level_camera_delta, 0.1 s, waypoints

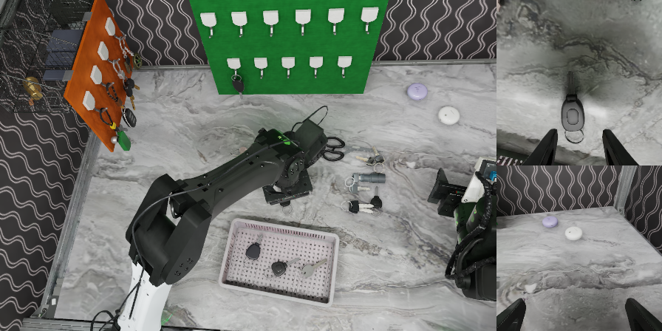R 366 781 343, 22 33 92, 97 4 -25, 90. L -6 831 346, 1 99 12, 97 -4 22, 42. Camera 868, -10 89 45, 99 11 0

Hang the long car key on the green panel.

R500500500 L495517496498501503501
